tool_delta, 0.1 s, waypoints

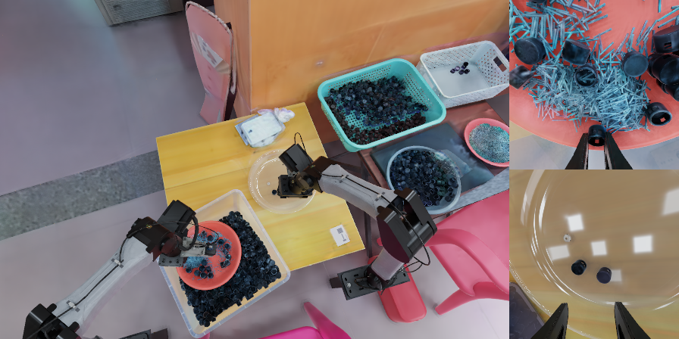R 102 941 312, -29 96 6, 96 28 9, 45. L -212 902 116, 6 100 -2, -6 -2 -100, 16. Camera 966, 0 92 39, 100 0 0

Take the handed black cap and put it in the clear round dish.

R486476470523497499501 L512491465505523500494
